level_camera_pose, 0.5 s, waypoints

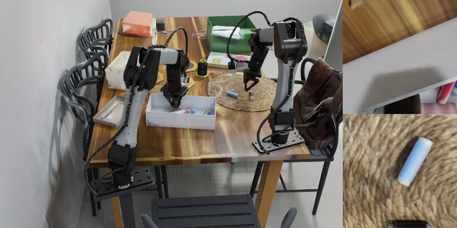R 336 793 1292, -23 97 1, 10 1 99, 65. L 9 817 1167, 4 100 5, 87 -1 -49, 19. Camera 873, 0 60 80, 100 1 0
R584698573477597501510501599065 L502704542504600505587499451019

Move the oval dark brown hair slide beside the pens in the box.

R584695573477597503513500599066 L524699536508599515592499462015
